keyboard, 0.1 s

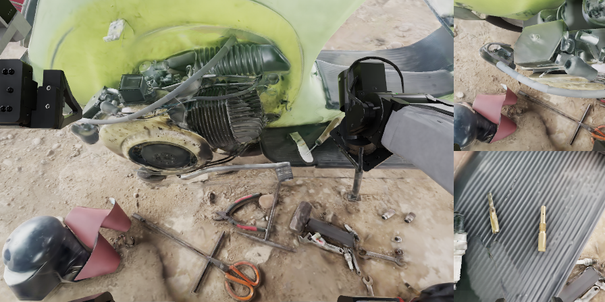R 297 443 272, 50 81 30, 50 2 -87, 31. L -257 249 213, 0 89 45, 100 0 1, 92. Camera 755, 0 86 52, 100 0 0

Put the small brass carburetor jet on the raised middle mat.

R> d2 f2 w1
